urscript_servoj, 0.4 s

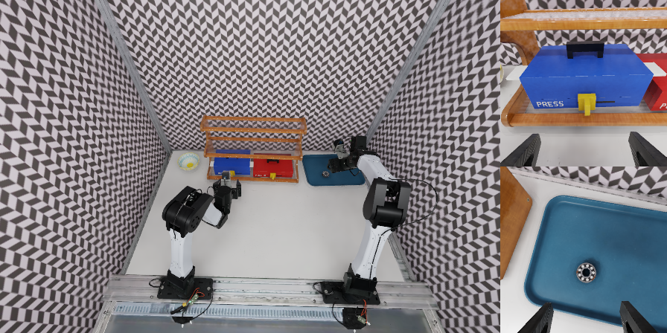R joints -9 121 100 -37 -14 -20, 533 -348 119, 54 16 -83, 26 -96 -1, 64. L joints -24 115 38 63 -22 -4, 454 178 84, 97 -1 -24, -2 -100 -1, 83. Camera -139 46 908, 64 3 -77, 3 -100 -1
servoj([-0.1604, 2.1058, 1.7447, -0.6446, -0.2407, -0.3540]) # right
rq_move(79) # right
servoj([-0.4128, 2.0057, 0.6579, 1.1019, -0.3894, -0.0735]) # left
rq_move(27) # left

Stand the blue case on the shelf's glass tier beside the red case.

halt
